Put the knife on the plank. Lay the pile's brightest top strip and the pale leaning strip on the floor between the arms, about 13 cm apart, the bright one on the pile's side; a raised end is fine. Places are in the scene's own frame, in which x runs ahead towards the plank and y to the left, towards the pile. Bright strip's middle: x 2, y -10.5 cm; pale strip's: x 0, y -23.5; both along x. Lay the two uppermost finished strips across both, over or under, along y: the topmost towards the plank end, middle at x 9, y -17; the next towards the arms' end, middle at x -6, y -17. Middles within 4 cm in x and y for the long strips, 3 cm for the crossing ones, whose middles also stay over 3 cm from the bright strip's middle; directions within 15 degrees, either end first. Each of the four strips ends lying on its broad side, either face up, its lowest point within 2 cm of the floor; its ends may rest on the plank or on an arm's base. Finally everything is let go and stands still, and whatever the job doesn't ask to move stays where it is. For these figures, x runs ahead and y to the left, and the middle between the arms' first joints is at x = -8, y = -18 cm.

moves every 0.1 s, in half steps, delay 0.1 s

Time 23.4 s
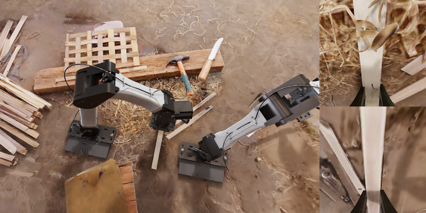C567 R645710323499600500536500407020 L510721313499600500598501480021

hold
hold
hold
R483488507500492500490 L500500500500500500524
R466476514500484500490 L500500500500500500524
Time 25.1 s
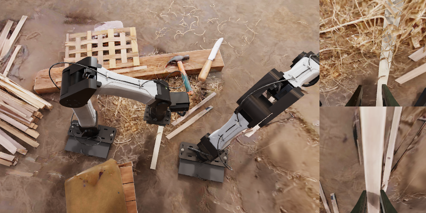C567 R619693336501600501572500430020 L501705317494600499599506487030

R430510517495464505490 L479424551508490486500
R424512518495462505490 L470428556508490488500
R435514512495468505490 L479438549508492488500
R434512514495464505490 L473450552510492488500
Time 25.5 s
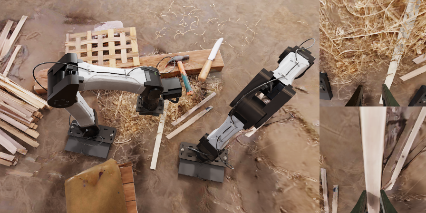C567 R610692340501600501581500441020 L495699323495600500600505494030

R426514516495462505490 L464456556510490490500
R413516522495454505490 L447464565511488492500
R409516523495454505490 L436474563509488496500
R410516521494454503490 L430484560508488501500
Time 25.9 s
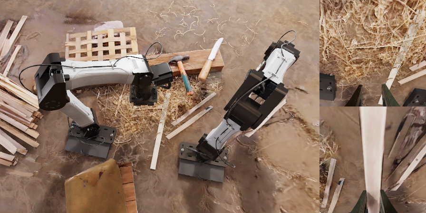C567 R599692345501600501591500458020 L489694332499600502600500504030

R410518521494454503490 L429488558508490501500
R410518521494454503490 L427488558508490501500
R414516520494454503490 L427488558508490501500
R414516518494454503490 L427490556508490501500
